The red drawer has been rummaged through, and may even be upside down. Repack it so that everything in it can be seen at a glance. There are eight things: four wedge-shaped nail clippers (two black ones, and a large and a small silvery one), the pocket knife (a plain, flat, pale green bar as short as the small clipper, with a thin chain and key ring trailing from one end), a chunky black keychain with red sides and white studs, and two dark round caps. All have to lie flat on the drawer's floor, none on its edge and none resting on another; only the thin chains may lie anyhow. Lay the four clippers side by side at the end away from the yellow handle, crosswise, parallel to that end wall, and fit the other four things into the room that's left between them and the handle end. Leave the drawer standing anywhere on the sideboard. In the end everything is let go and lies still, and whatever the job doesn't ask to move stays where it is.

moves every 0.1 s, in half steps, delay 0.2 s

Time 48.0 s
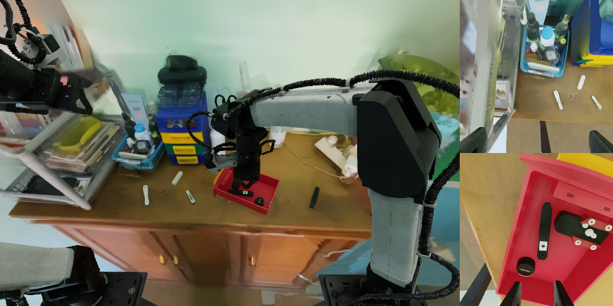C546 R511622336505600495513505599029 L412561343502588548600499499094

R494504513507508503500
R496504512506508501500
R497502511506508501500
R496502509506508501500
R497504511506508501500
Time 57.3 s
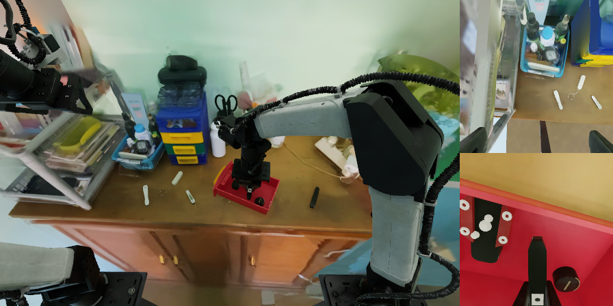C546 R513631338500600496597499477014 L412561343502588548600499499094

R499520517506520506500
R500522512503512505500
R502522511502508503500
R499516510501506502500
R501512509
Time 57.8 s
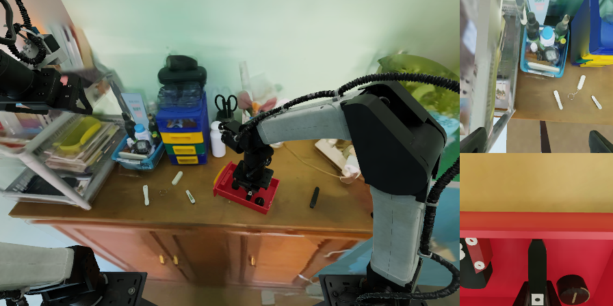C546 R514636338498600498590501457014 L412561343502588548600499499094

R498504504498502501500
R494500499
R494500499
R496500500
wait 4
R498500501500500500514
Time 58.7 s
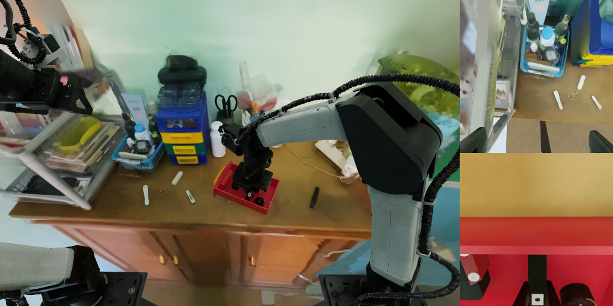C546 R514638339498600498590501456014 L412561343502588548600499499094

R499500503500498500505
R499498503
R498494504
R499494503
R499494503
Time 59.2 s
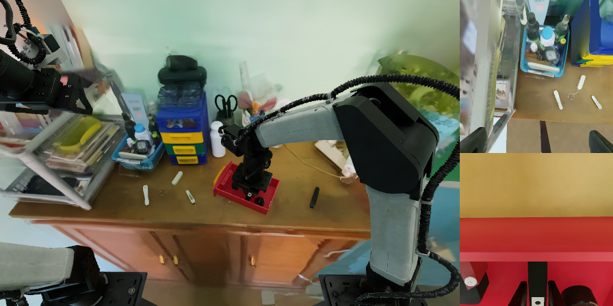C546 R514638338498600497590501455019 L412561343502588548600499499094

R499494503
R499494503
R499494503
R499494503
R499494503
R499494503
R499494503
R499494503
R499494503
R499494503
R500496500
hold
R503498498
R502498499
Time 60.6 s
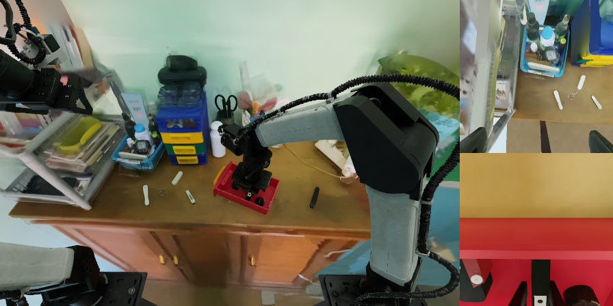C546 R513638339497600498590501456019 L412561343502588548600499499094

R503498498
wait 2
R502498499
hold
R505472497
R507446493
R513410490
R517380485498500497500
R527378471
R539394457
R551454442498502497500
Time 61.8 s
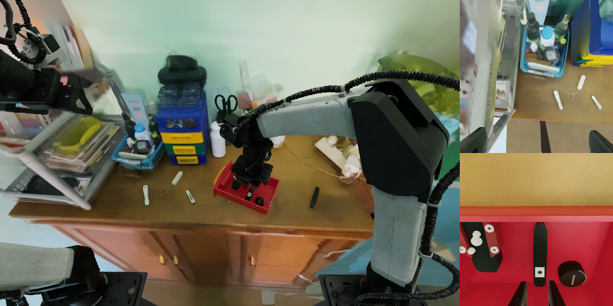C546 R513628339497600498590501456019 L412561343502588548600499499094

R551500442499502498500
R544530449497502495500
R523534472499502498500
R501516494
R496506500506500506500
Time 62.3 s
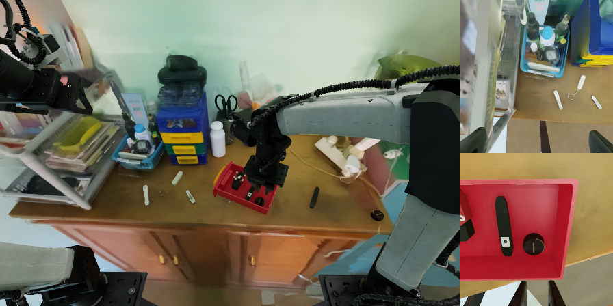C546 R521622330500600494590497456019 L412561343502588548600499499094

R496500500505500504500
hold
hold
hold
hold
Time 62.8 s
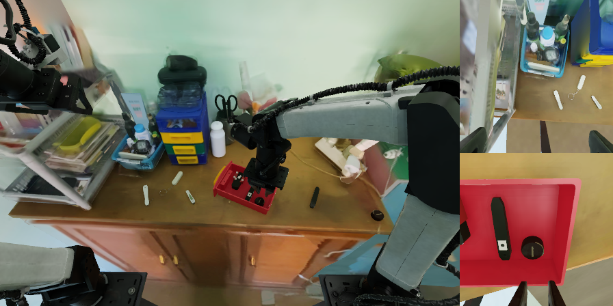C546 R521624330500600495590498456019 L412561343502588548600499499094

hold
R499496498
R497494499
R498494501
hold
hold
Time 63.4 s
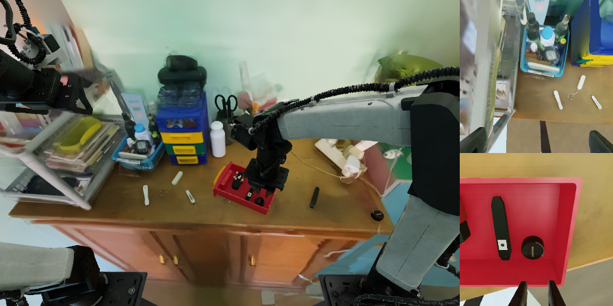C546 R521624330499600496590499456019 L412561343502588548600499499094

hold
R496510505504502502520
R492522510506504506520
R490544511505500504511
R488558515505498504500
R490562511
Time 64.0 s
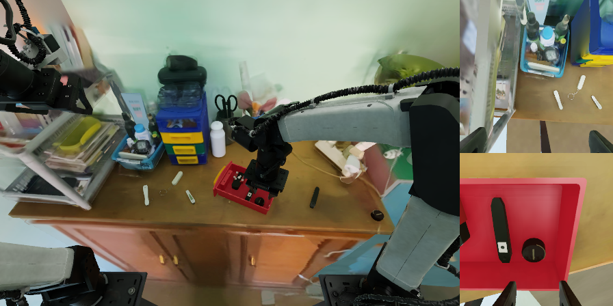C546 R521626330498600497590500456039 L412561343502588548600499499094

R496566505499498498500
R500558500497498495500
R503548498496498493500
R501534502497500495500
R499526506
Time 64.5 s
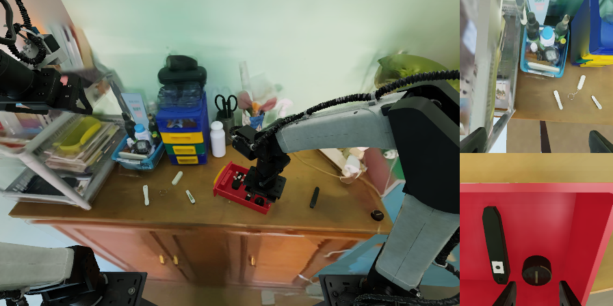C546 R520633331496600499590503456039 L412561343502588548600499499094

R499524506497502495500
R499524503497502495500
R499520503
R499520503497502495500
R501520502497502495500
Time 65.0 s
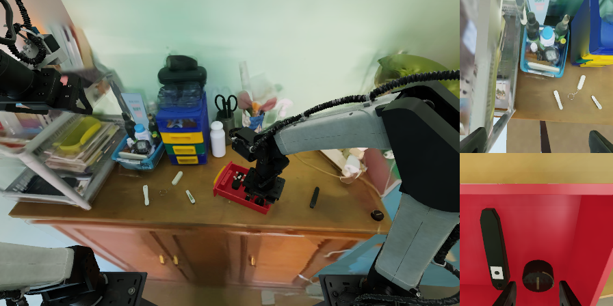C546 R520635331496600499590504457039 L412561343502588548600499499094

R501520502497502495500
R501520502497502495500
R501520502497502495500
R501520502497502495500
R501516502
R499508503
R499500506
R500498504
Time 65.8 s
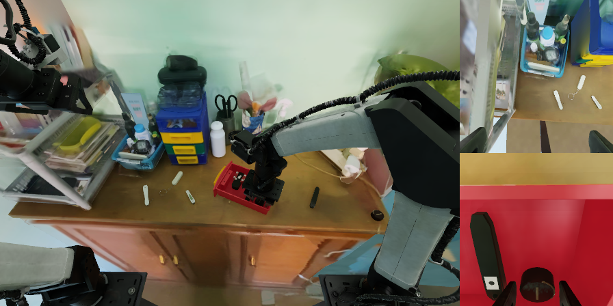C546 R520637331497600498590501456039 L412561343502588548600499499094

R499498506
R500498504
R500498504
R500498504
R500498504
R500498504
R500498504
R500498504
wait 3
R500500500497500499484
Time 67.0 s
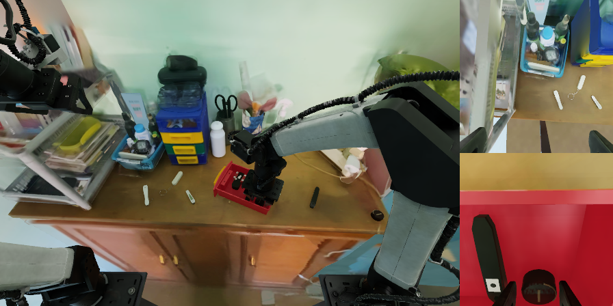C546 R520637331498600498590501456039 L412561343502588548600499499094

R500500500497500499484
R501500497497500499492
R504500495497500499495
R506500494497500499495
R506500494497500499495
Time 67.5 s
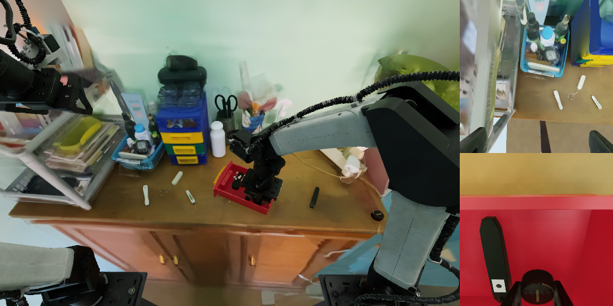C546 R519637332497600499590502456029 L412561343502588548600499499094

R506500494497500499505
R506500494
R506500494
R506500494
R506500494
R503500493
R503500493
R503500493
R503500493
R503500493
R503500493
R503500493
R502500496
R502500496
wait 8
R506482491
R512464485498500497500
R514450484
R509438492
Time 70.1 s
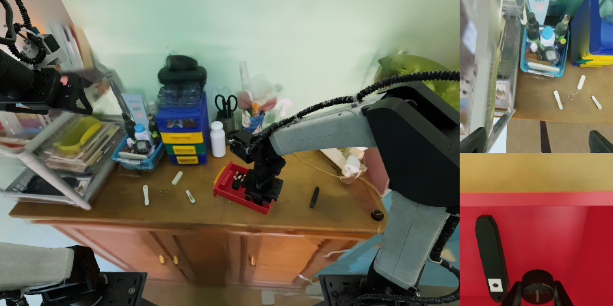C546 R520637331498600497590500456029 L412561343502588548600499499094

R492444505499500498500
R473452514
R446464527
R431484529
R417500530
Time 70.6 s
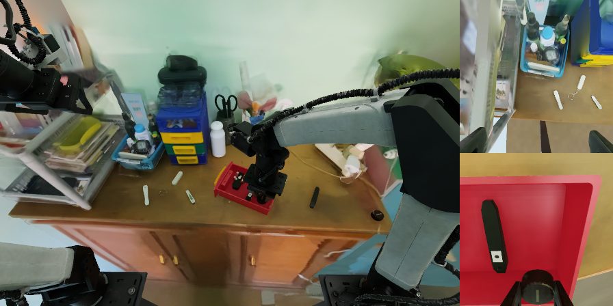C546 R520629330500600496590498456029 L412561343502588548600499499094

R415506530
R421508528
R426512529503502501500
R449534520504504502500
R466554517505504504500
